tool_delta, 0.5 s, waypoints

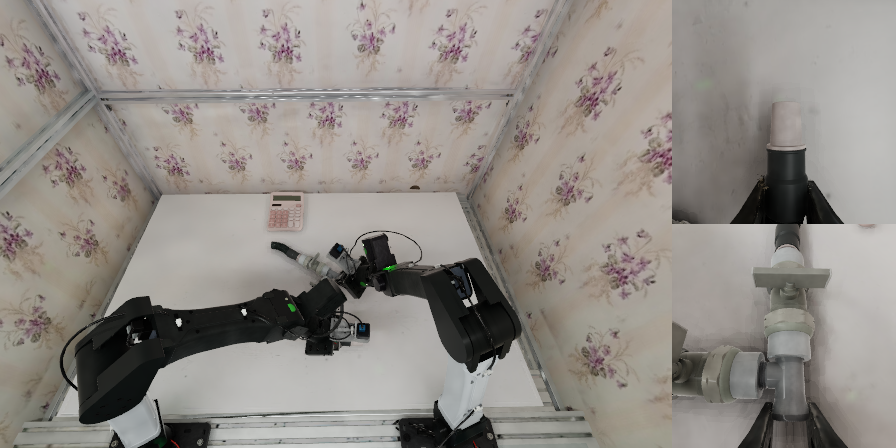R 20 765 437, -61 71 35, 52 2 85, 25. L 8 739 253, 45 89 9, -8 14 -99, 28. Camera 791, 1 77 64, 100 -1 0

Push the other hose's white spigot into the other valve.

R500500500500500500475 L431489452531470431472
